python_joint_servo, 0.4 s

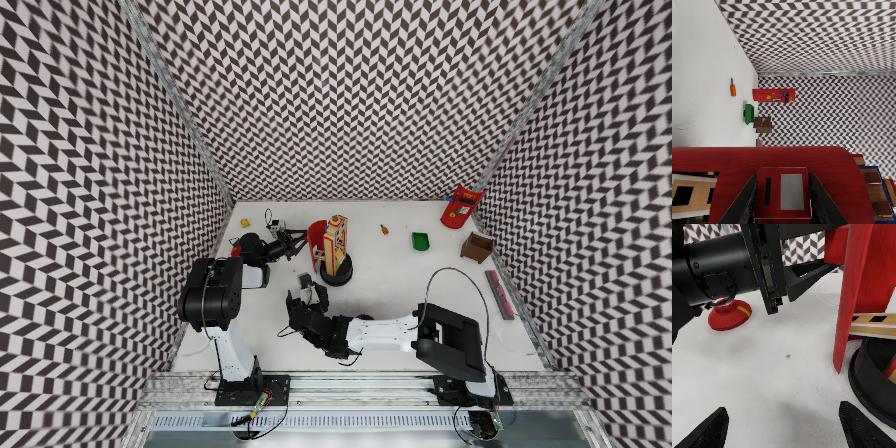R joints 75 121 74 18 45 29, 253 179 102, 84 41 -36, 39 -91 -12, 79. L joints 2 111 44 69 64 -91, 421 177 157, 49 -87 1, 0 1 100, 33. Camera -44 66 797, 63 1 -78, 0 -100 -1
right.servo_j([1.306, 2.118, 1.289, 0.318, 0.793, 0.509])
right.gripper.move(0.079)
left.servo_j([0.041, 1.931, 0.762, 1.208, 1.109, -1.595])
left.gripper.move(0.033)

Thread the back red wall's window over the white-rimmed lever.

right.gripper.move(0.080)
left.servo_j([0.008, 1.907, 0.713, 1.223, 1.046, -1.580])
left.gripper.move(0.000)
